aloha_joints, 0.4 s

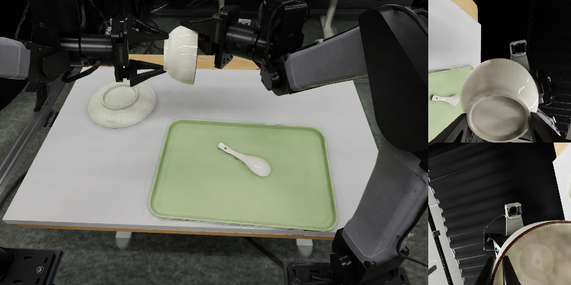R joints 22 98 55 45 -46 105, 386 -18 256, 37 93 3, -22 12 -97, 10. L joints -20 95 56 22 55 -76, 361 36 218, 23 -95 -19, 6 -18 98, 70. Camera -142 -105 562, 63 5 -78, 5 -100 -3
[-0.353, 1.652, 0.972, 0.384, 0.960, -1.334, 0.77, 0.384, 1.719, 0.954, 0.794, -0.810, 1.829, 0.11]

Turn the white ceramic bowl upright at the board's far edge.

[-0.352, 1.661, 0.977, 0.365, 0.956, -1.325, 0.32, 0.377, 1.725, 0.940, 0.809, -0.817, 1.834, 0.00]
